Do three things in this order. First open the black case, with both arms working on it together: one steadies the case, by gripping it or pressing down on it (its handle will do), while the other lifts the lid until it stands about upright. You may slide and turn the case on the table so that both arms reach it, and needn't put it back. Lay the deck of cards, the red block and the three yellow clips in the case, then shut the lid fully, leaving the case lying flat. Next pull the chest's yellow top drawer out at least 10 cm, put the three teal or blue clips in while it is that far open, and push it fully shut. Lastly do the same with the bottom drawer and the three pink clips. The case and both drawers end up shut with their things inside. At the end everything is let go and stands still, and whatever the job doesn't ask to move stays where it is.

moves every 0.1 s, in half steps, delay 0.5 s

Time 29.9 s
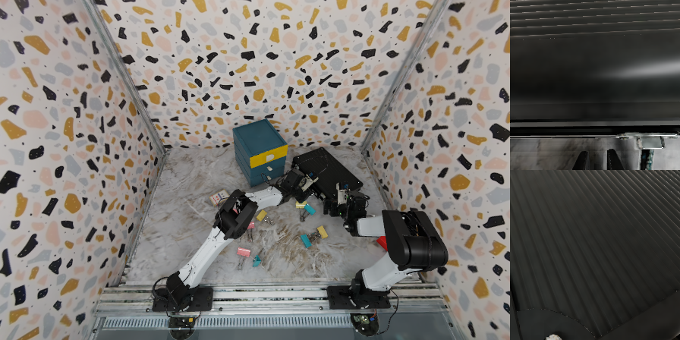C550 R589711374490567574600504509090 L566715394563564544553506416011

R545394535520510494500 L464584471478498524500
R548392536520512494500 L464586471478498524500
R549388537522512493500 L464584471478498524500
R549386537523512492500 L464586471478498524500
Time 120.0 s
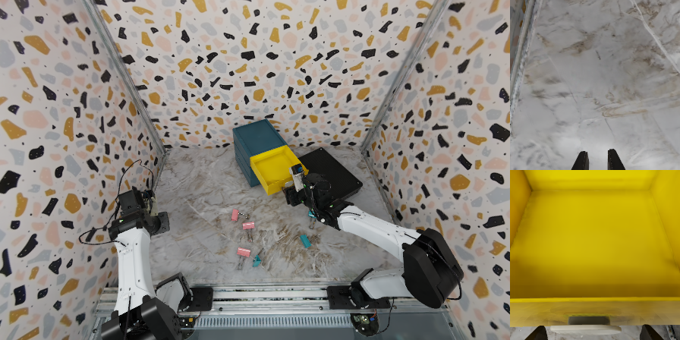C550 R535676369463559572589501545062 L411683332486592537596503529011

R449538366442530493500
R439540361437532496500
R433544355433536496500
R428546348428538497500
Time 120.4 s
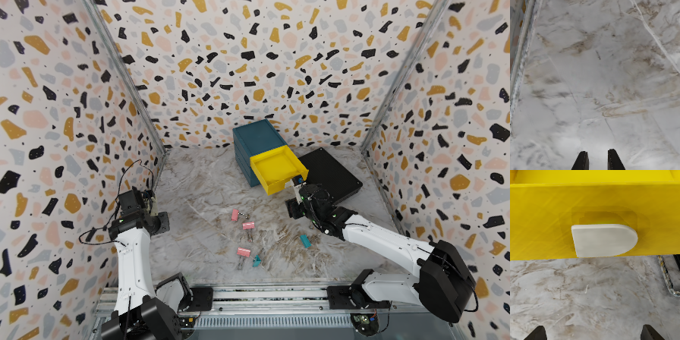C550 R537680357470568567591500542062 L411683332486592537596503529011

R423544354431538500500
R420540361435536503500
R434530400452530503500
R445520431469524504500
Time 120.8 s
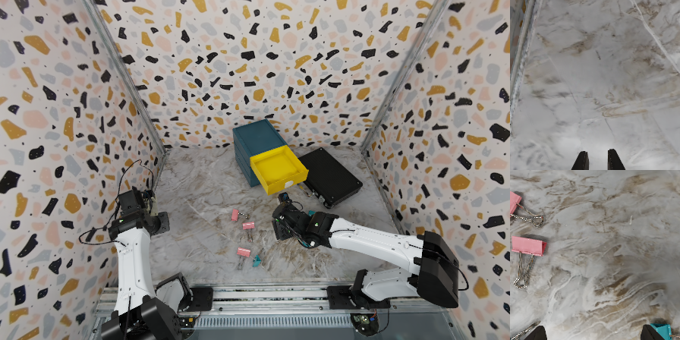C550 R526687334477586546593506535062 L411683332486592537596503529011

R468510463481516503500
R482504481489508502500
R491500489493504500500
R493500493494500499500
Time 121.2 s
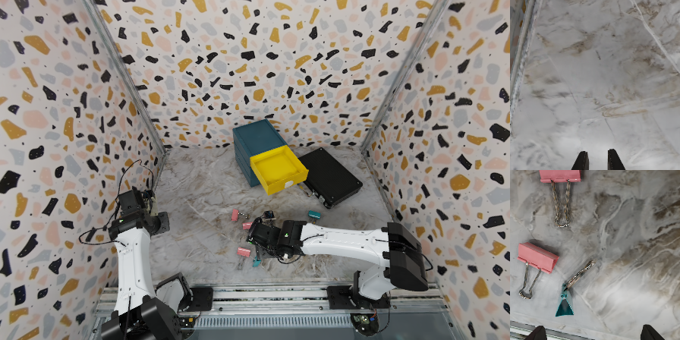C550 R511693310482597518598515516062 L411683332486592537596503529011

R493500493494498499500
R491500494494496499500
R492502496
R495504496
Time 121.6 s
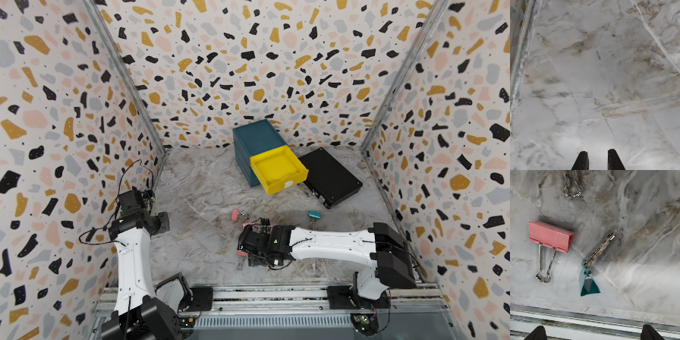C550 R506695304482598511598518506062 L411683332486592537596503529011

R501504497
hold
hold
hold
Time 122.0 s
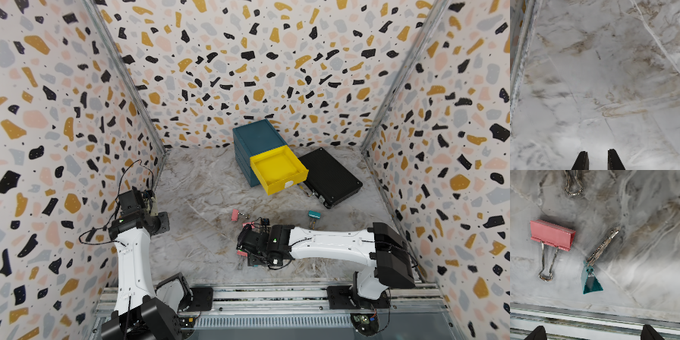C550 R505694304482598510598518505062 L411683332486592537596503529011

hold
R471500517519492514483
R440502533538484528483
R446538534542480523491
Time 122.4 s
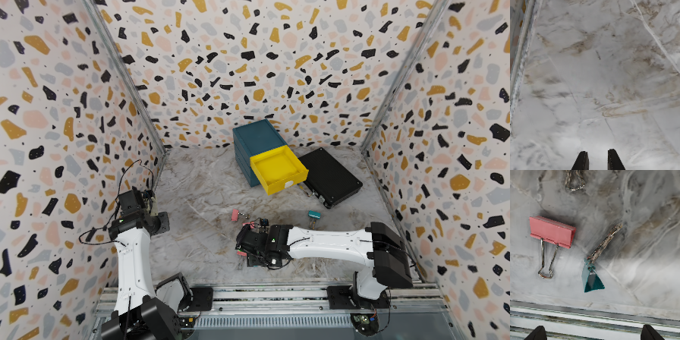C550 R505695303482598509598517505062 L411683332486592537596503529011

R464568529539476515500
R496576522524484501500
R518576517512492489500
R513544513507496493500
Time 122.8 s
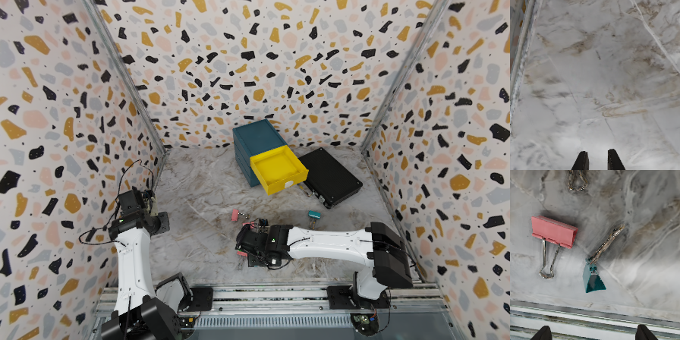C550 R504695304480597510598519508051 L411683332486592537596503529011

R507520510506500498500
R501508509507500500500
R501506509506502501500
R504506509507502500500
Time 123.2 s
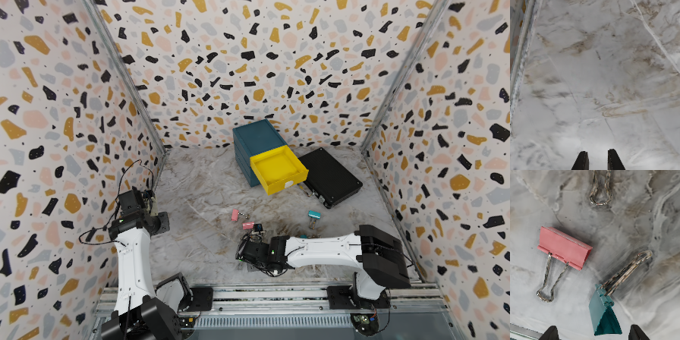C550 R502706305476595520596520522046 L411683332486592537596503529011

R504506509507502500500
R504506507
R506506506
R502504503
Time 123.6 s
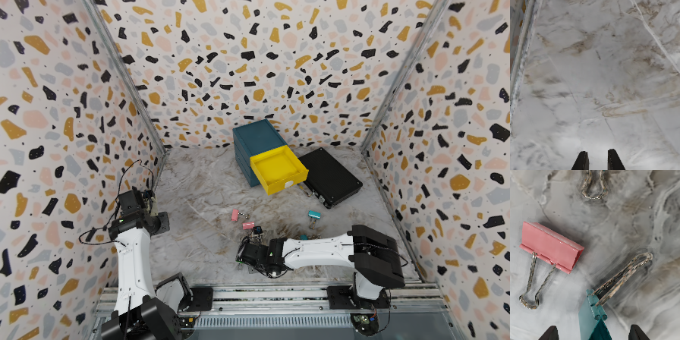C550 R502709305478596519596517523046 L411683332486592537596503529011

hold
hold
hold
hold
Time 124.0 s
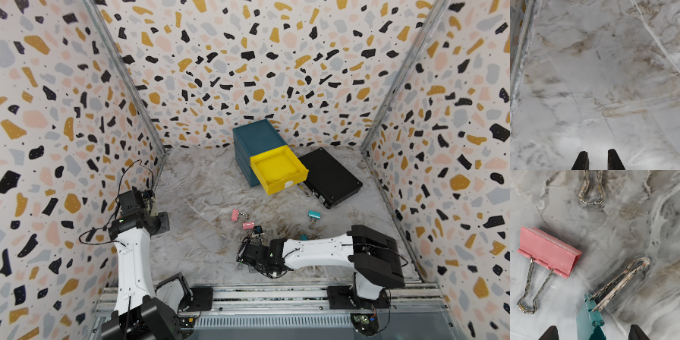C550 R503710306478595522596517523046 L411683332486592537596503529011

R502500499497500499461
R502500499497500499461
R502500499497500499480
R501500497498500501488
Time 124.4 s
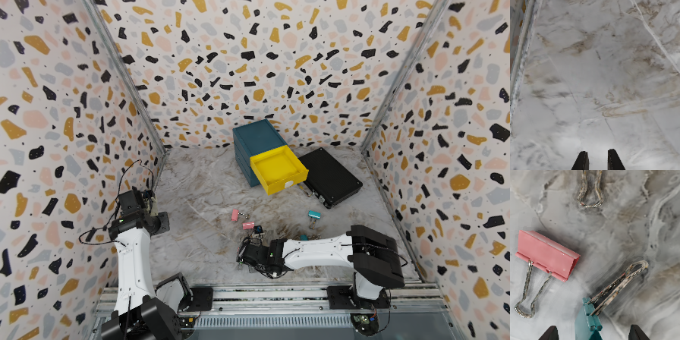C550 R503710307478595523596517523046 L411683332486592537596503529011

R501500497498500501488
R501500497498500501488
R508502497498500497490
R516504494497500492490
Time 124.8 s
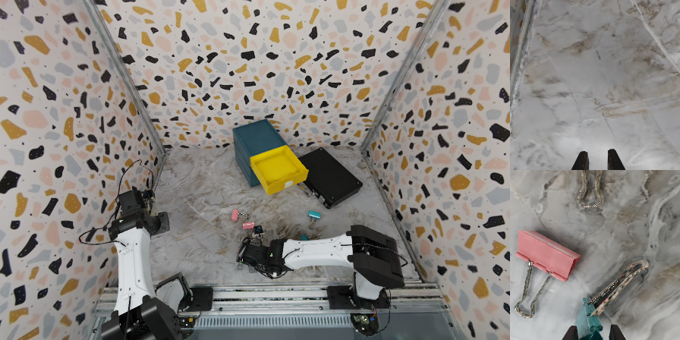C550 R503710307478595523596517523020 L411683332486592537596503529011

R524482493497500488490
R536460493498498482490
R534410501502496484490
R519360514504494492490
R490324550511490505490
R479316581514490510490
R484336602514488507490
R491352606514486503490
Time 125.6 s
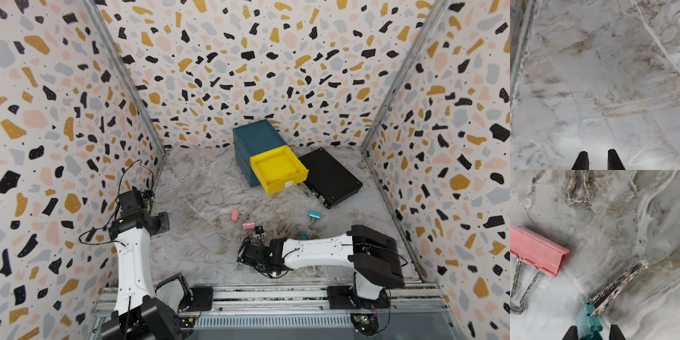C550 R506709306484596522597511523020 L411683332486592537596503529011

R491368602513484498490
R489384599511482498490
R491396602510482501490
R493400605509480503490
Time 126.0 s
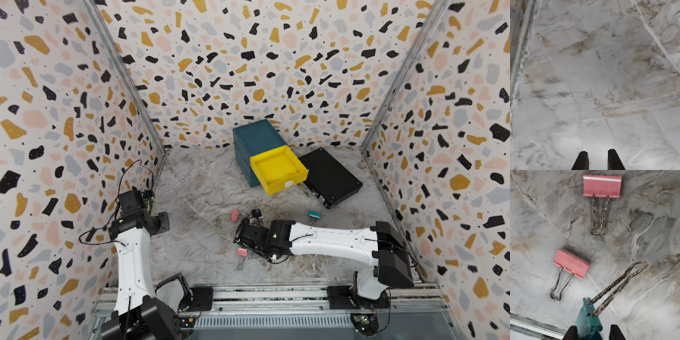C550 R502688312479595524595514526020 L411683332486592537596503529011

R501404624514480510490
R505408641520478516490
R525432654523478516490
R536448663528476517490
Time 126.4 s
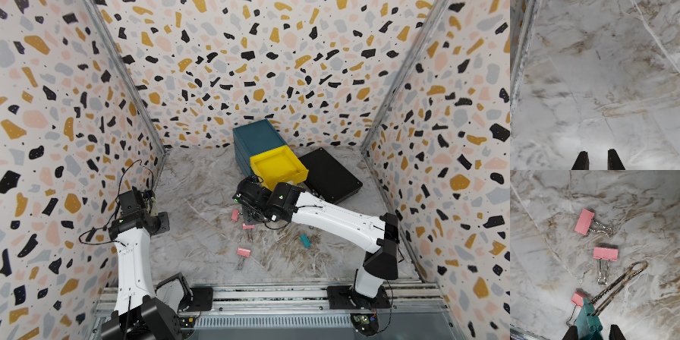C550 R498663334473591532594517531020 L411683332486592537596503529011

R541462660533480517490
R537460660539480520490
R515488620535484517490
R498524583530486513490
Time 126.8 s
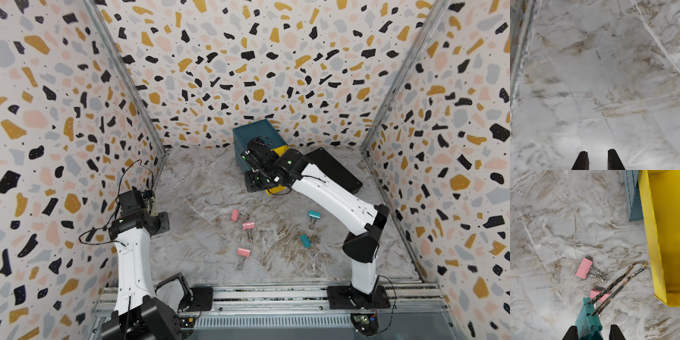C550 R499649357466586538591520536020 L411683332486592537596503529011

R485566536516490506490
R482562505512490507490
R490530492510492508490
R496510486508494509490
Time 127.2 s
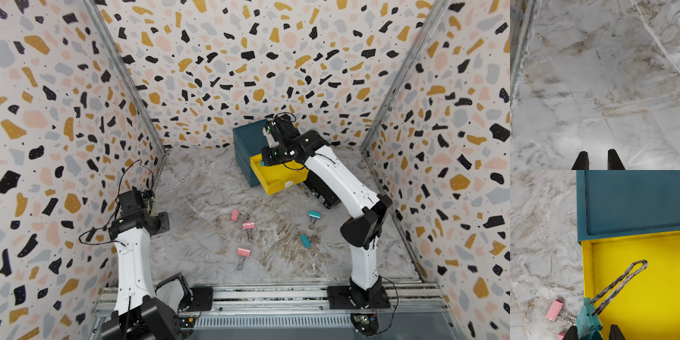C550 R511647383462580547590519540020 L411683332486592537596503529011

R495490489507494507490
R492490491504496507490
R491490494502496503490
R493490493502496503490
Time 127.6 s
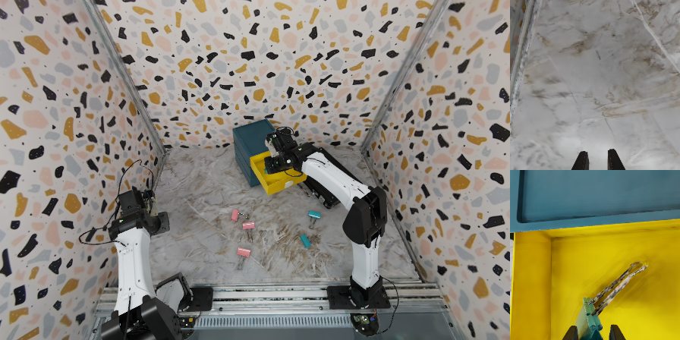C550 R514669388466584543590515542020 L411683332486592537596503529011

R492490491501496504490
R492490491501496504490
R493490493
R493490493
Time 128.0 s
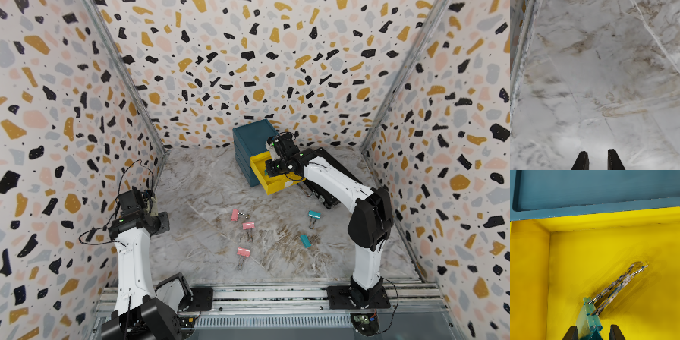C550 R515671387464582545589515543020 L411683332486592537596503529011

R493490493
R496490493
R498490497
R501490502
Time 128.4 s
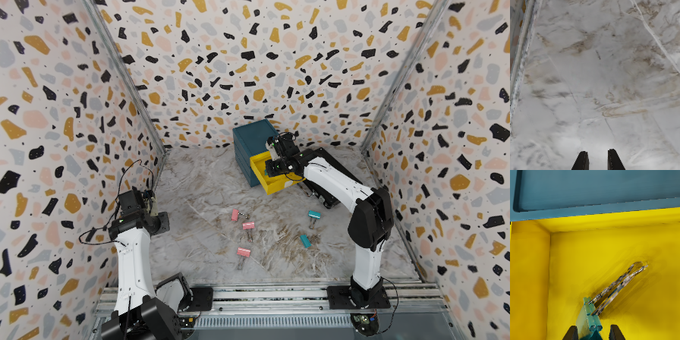C550 R515671387464582545589516543020 L411683332486592537596503529011

R502490503
R503492505
R503490505
R502492503
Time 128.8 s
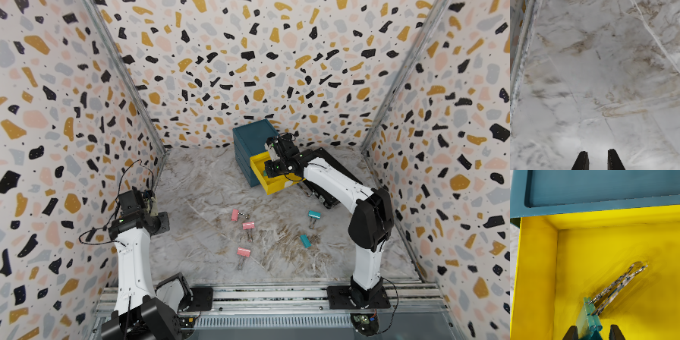C550 R513671386462582544588517544020 L411683332486592537596503529011

R503492505
R502492506
R501492504
R499494503
R499494503
R499494503
R498496504
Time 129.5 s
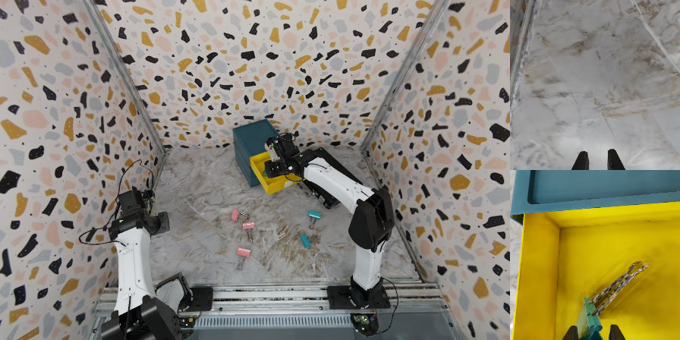C550 R513670385462582543588517544020 L411683332486592537596503529011

R498496504
R498496504
R502502499499500498518
R504508492495500496518
R513492484490500492514
R519476475485500488500
R523434480491504489500
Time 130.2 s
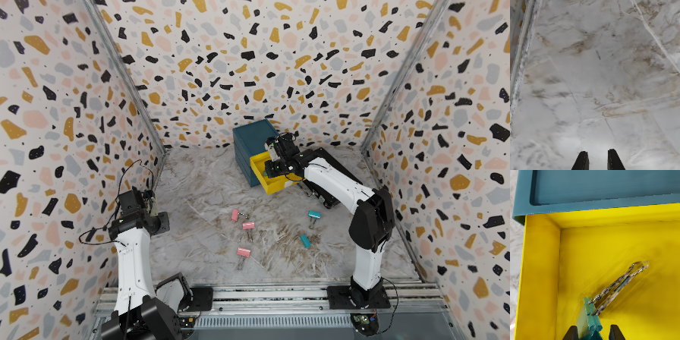C550 R514670385462581544588517544020 L411683332486592537596503529011

R524410486495506489500
R553406479504518492500
R581416473510530493500
R603472453506538494500
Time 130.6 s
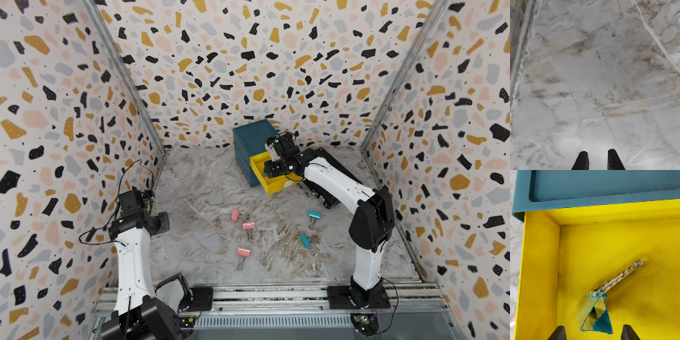C550 R514668384463582543588517544036 L411683332486592537596503529011

R610492449507542496500
R608528453508544497500
R597548469509546499500
R588580478509548499500
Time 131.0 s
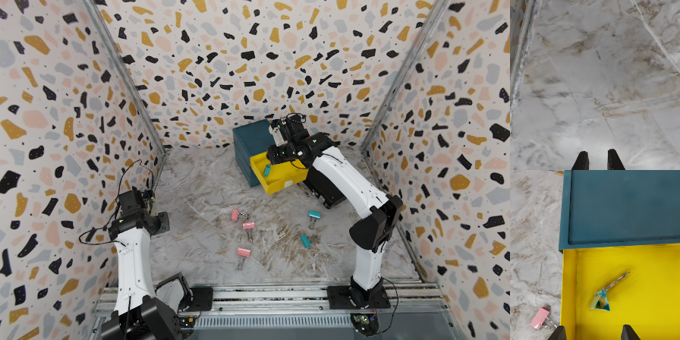C550 R517646383462578550589516543036 L411683332486592537596503529011

R583596484509552499500
R582618482510554501500
R578630480512556499500
R578644477510556501500
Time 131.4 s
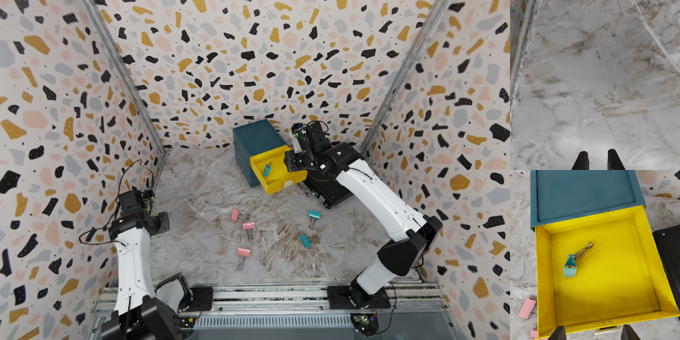C550 R532643372472576559595513529036 L411683332486592537596503529011

R572652474510554501500
R567660470507552500500
R563666465505550497500
R551644464497540492500
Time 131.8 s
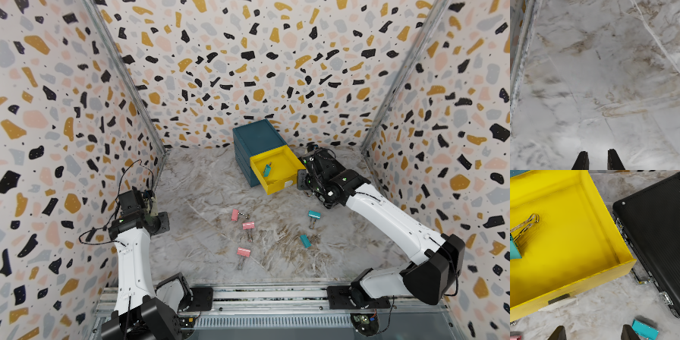C550 R546660365487576564599510507036 L411683332486592537596503529011

R542630462488530489500
R528580477492520491500
R522546486496514493500
R517522493501510494500
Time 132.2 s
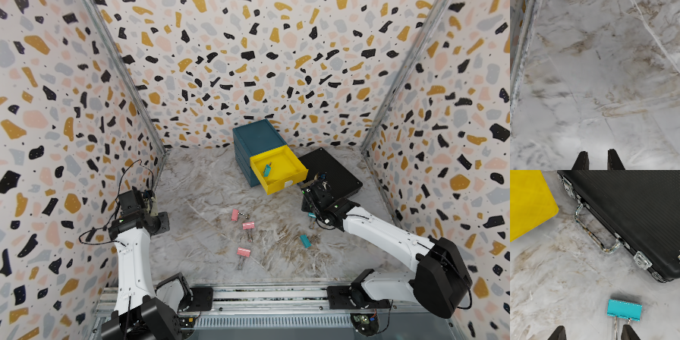C550 R557686357504577564599507485036 L411683332486592537596503529011

R517520493500508493500
R518522491496506491500
R521524488495506489500
R518522488495504489500
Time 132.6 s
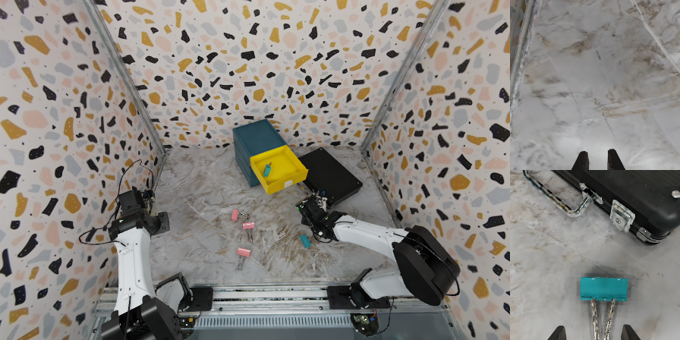C550 R561703352513580559596504473036 L411683332486592537596503529011

R515516490497504492500
R508508494
R503502498
hold
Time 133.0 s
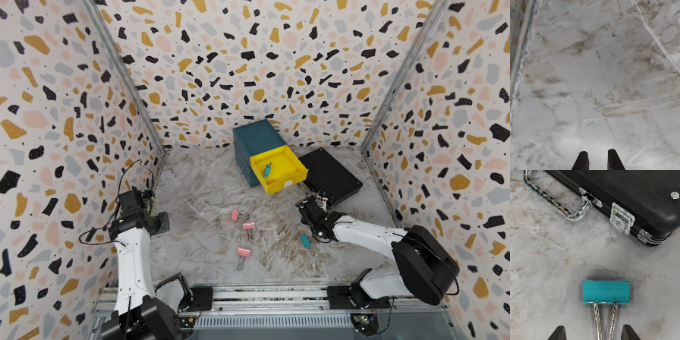C550 R561703353514579560596506471036 L411683332486592537596503529011

hold
hold
hold
R490508525504496507538
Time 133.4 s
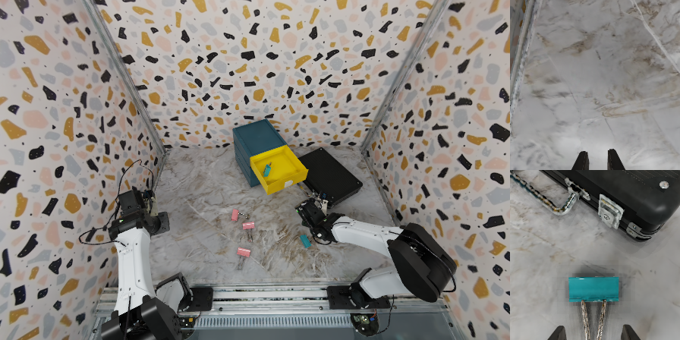C550 R563705351518579559595502469036 L411683332486592537596503529011

R482514553511494512539
R491536566509494511521
R500550569506494508500
R509550547499494503500
R512544528494494499500
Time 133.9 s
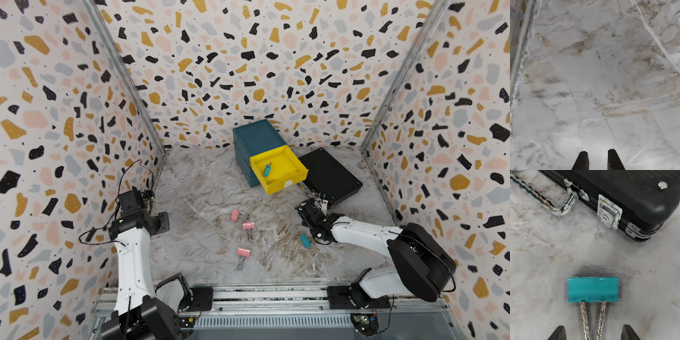C550 R563705351518579559595502469045 L411683332486592537596503529011

R501520516498494501500
R496506512499494503500
R492498510502494506500
R491498508502494506500
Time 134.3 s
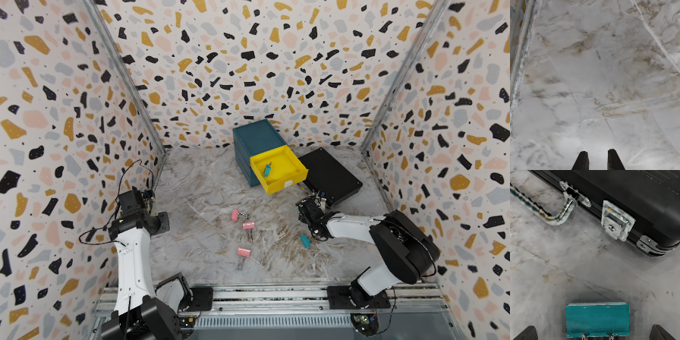C550 R565711358518578560595502468074 L411683332486592537596503529011

R493500507501496504500
R493498507499496506500
R494498506501496504500
R494498506
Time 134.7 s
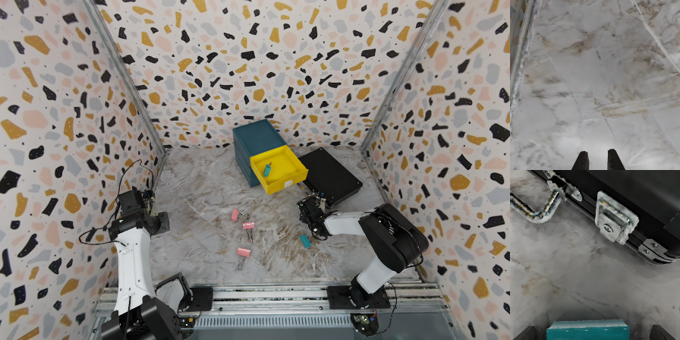C550 R567717360521579558595499468074 L411683332486592537596503529011

R493498504
R497498502
hold
hold
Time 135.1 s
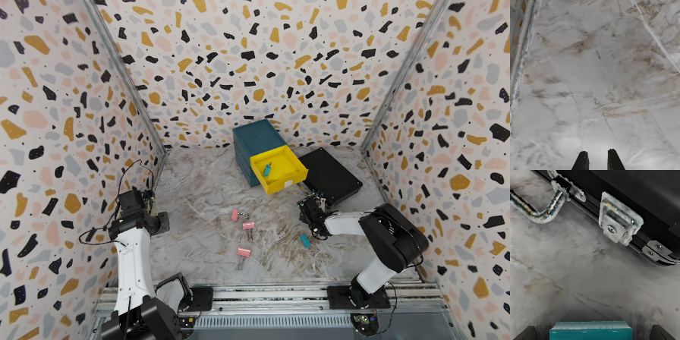C550 R567717360519579558595500469074 L411683332486592537596503529011

hold
R500498500500502500460
R500498500500502500460
R500498500500502500476
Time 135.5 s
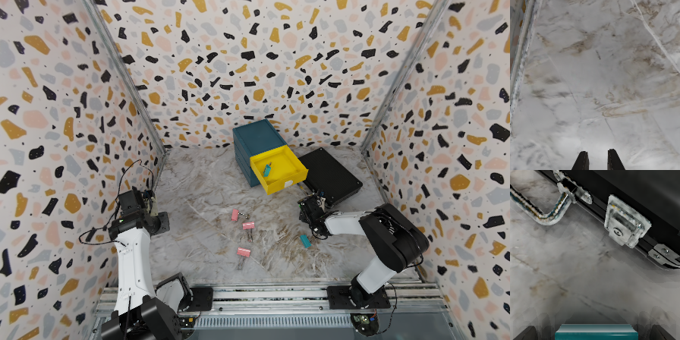C550 R566717361517579558595501470074 L411683332486592537596503529011

R500498500500500500484
R500498500500500500484
R500500500500500500484
R504504492496500498490
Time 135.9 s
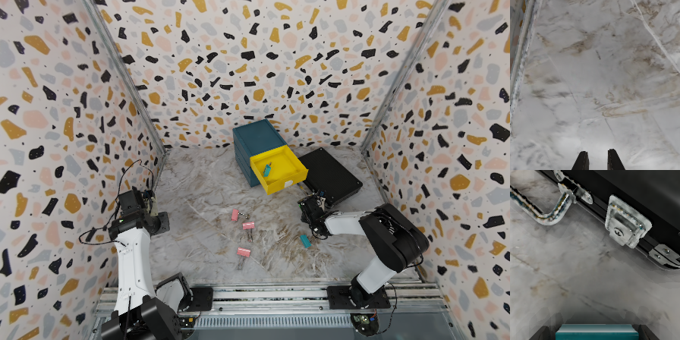C550 R566717361517579558596501470053 L411683332486592537596503529011

R507508486492500496490
R512492475484498494490
R515474464477496491490
R507426464477484494490
R497384473480474499490
R480350487487464502490
R468340492488458501490
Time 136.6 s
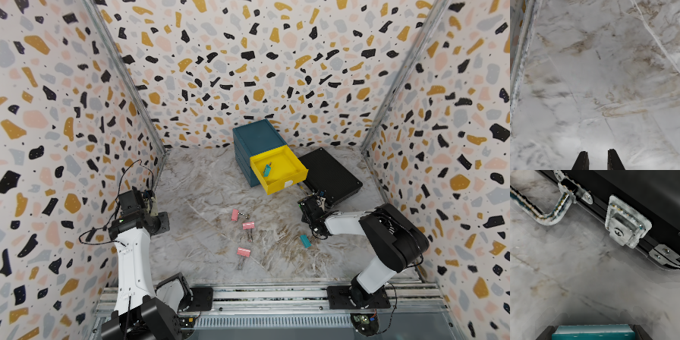C550 R566717361517580558596501470049 L411683332486592537596503529011

R457344493487452499490
R451350492486450497490
R436350509490446499490
R422350523494442502490
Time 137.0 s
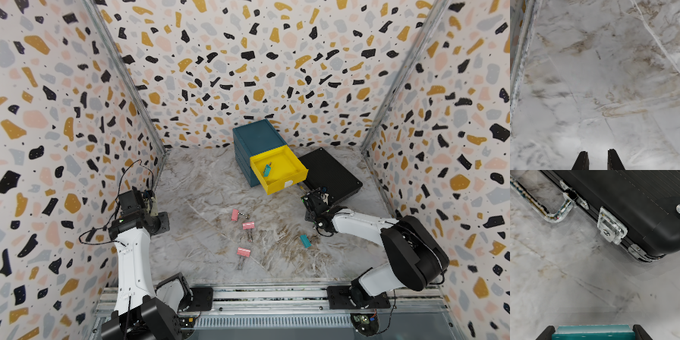C550 R566704357514583554597498477049 L411683332486592537596503529011

R405376556498442501490
R392408579498442501490
R387456597499446498490
R384482608499448498490
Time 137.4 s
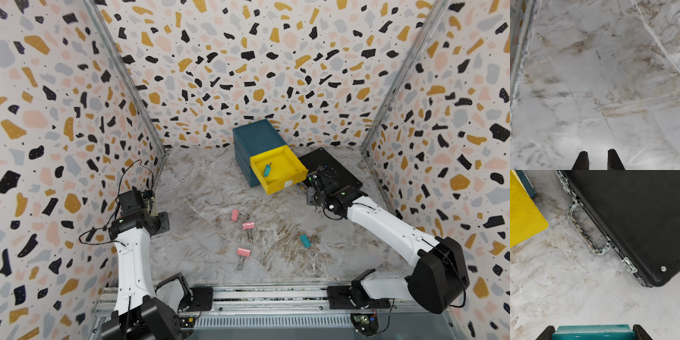C550 R559675361500582557600502497049 L411683332486592537596503529011

R393498614506456501490
R396500619511460502490
R424512596519472507490
R445520577525482510490
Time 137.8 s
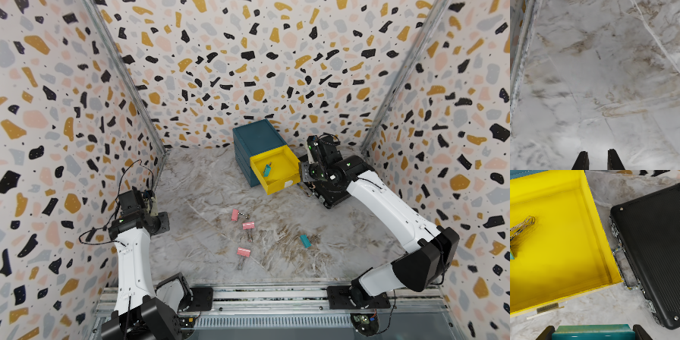C550 R545652373483580558597505522049 L411683332486592537596503529011

R474550541518490505490
R486572526511494502490
R497578507502494499490
R503570493497496499490
